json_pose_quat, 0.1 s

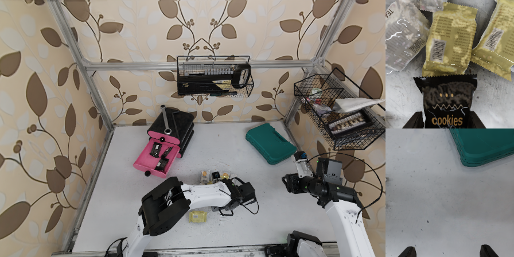R 235 -339 180, 64 5 -76, 8 -100 0, 55. L 212 -47 50, 41 8 -91, 20 -98 0, 38. Camera -127 76 870, 69 -2 -72, -4 -100 0
{"right": {"position": [0.235, -0.339, 0.180], "rotation": [0.014, -0.938, -0.038, -0.343], "gripper": 0.055}, "left": {"position": [0.212, -0.047, 0.050], "rotation": [0.022, -0.973, -0.096, -0.210], "gripper": 0.038}}

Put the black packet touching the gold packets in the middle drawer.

{"right": {"rotation": [0.015, -0.938, -0.039, -0.344]}, "left": {"position": [0.233, -0.021, 0.093], "rotation": [0.007, -0.978, -0.040, -0.206], "gripper": 0.034}}
